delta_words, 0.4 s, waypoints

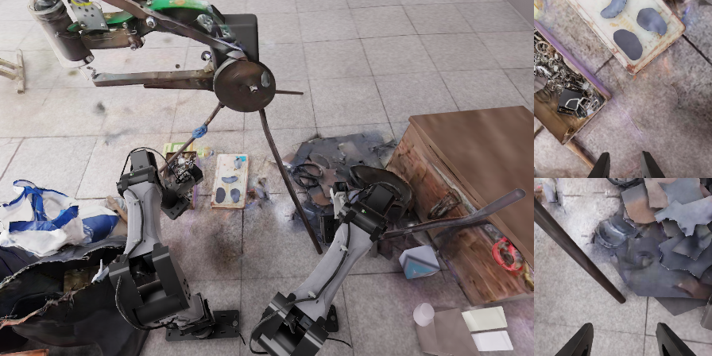R 168 739 319, -11 91 41, 99 8 9, 56. L -260 759 406, 16 93 32, 73 11 -68, 28. Camera 901, -1 84 55, 100 2 0

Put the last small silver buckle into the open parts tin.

R up 1 away 1 tipaway 0 close 1 L right 7 up 3 near 3 tipaway 2 ccw 3 tipright 5 close 1
